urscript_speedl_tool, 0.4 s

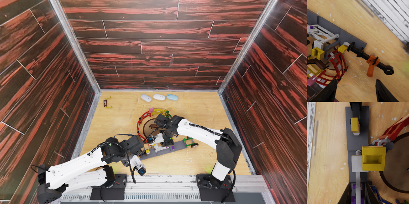R 58 798 298, -23 97 -10, -25 4 97, 23. L -100 739 216, 21 95 23, -73 31 -60, 58. Camera 911, 0 78 62, 100 0 0

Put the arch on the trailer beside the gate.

speedl(in_tool([-0.131, 0.093, -0.147, -0.34, 0.10, 0.92]), a=5) # right
rq_move(94) # right
speedl(in_tool([-0.126, -0.217, 0.032, 0.06, -0.15, -1.39]), a=5) # left
rq_move(101) # left
